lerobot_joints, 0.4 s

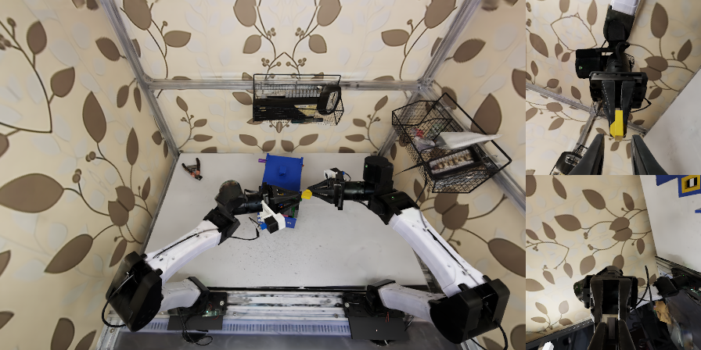R joints 17 69 63 -18 -64 87, 255 -73 344, 13 98 -18, -35 -12 -93, 7. L joints -37 71 46 34 48 63, 222 -15 350, 9 -99 10, -35 -12 -93, 25. Camera -127 70 889, 63 1 -78, 1 -100 -1
{"right_j1.pos": 16.6, "right_j2.pos": 69.3, "right_j3.pos": 62.8, "right_j4.pos": -18.2, "right_j5.pos": -64.3, "right_j6.pos": 86.9, "right_grip.pos": 8, "left_j1.pos": -37.2, "left_j2.pos": 71.4, "left_j3.pos": 45.5, "left_j4.pos": 34.2, "left_j5.pos": 48.0, "left_j6.pos": 62.8, "left_grip.pos": 27}

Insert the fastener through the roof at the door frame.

{"right_j1.pos": 16.6, "right_j2.pos": 69.4, "right_j3.pos": 62.8, "right_j4.pos": -18.6, "right_j5.pos": -64.3, "right_j6.pos": 86.6, "right_grip.pos": 0, "left_j1.pos": -37.5, "left_j2.pos": 72.3, "left_j3.pos": 45.9, "left_j4.pos": 34.1, "left_j5.pos": 47.1, "left_j6.pos": 63.1, "left_grip.pos": 26}
